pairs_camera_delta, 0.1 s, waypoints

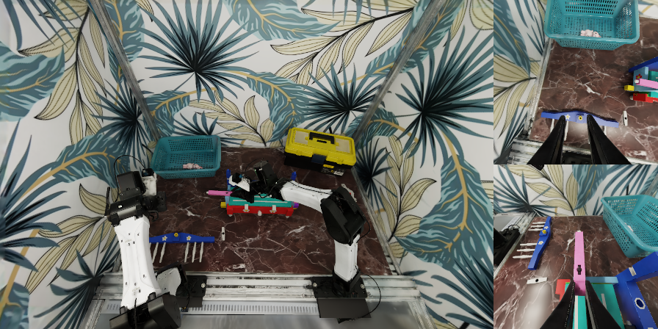R -60 127 864, -88 26 39, 5 -78 62, 16. L -328 134 728, -11 8 99, 99 -11 12, 32. Camera 893, 2 -63 -78

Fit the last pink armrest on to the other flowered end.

R: position x=+0 y=+2 z=+6 rotation rx=-0.4 ry=+0.3 rz=-0.3 grip=-16 | L: position x=+0 y=+0 z=+0 rotation rx=+0.2 ry=-0.1 rz=-0.1 grip=+1
